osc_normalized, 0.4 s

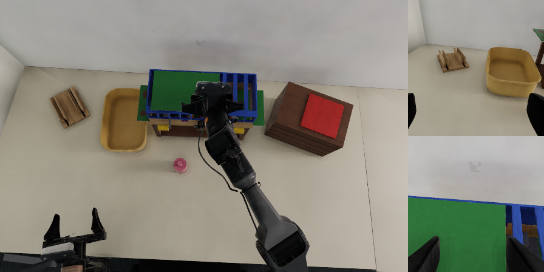R 527 -22 301, 81 16 -56, 14 -99 -8, 60. L 174 332 189, 95 21 -22, 21 -98 2, 99. Camera 195 -3 1002, 28 -2 -96, 5 -100 3

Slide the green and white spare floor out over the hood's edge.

[0.056, -0.003, -0.046, -0.003, 0.003, -0.020, -0.21, 0.000, 0.000, 0.000, 0.000, 0.000, 0.000, -1.00]
